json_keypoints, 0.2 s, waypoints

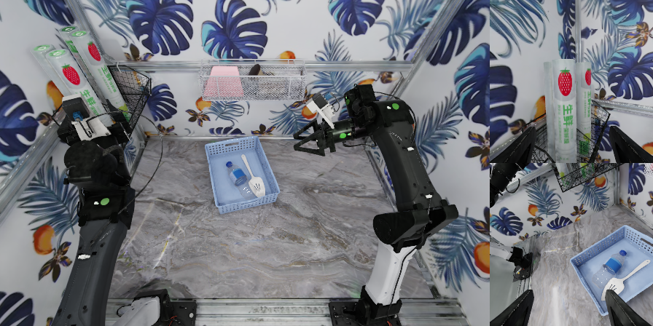R 382 -95 369, 5 92 -38, 92 -19 -35, 73. L 352 411 495, 83 47 31, 50 -87 -1, 76. Camera -56 61 808, 63 0 -78, 0 -100 0
{"right": {"points": [376.1, -206.2, 414.7, 338.9, -86.6, 385.2, 424.4, -104.1, 352.9]}, "left": {"points": [253.1, 354.5, 458.6, 376.1, 369.6, 495.0, 328.4, 452.7, 495.9]}}

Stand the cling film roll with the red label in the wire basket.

{"done": true}
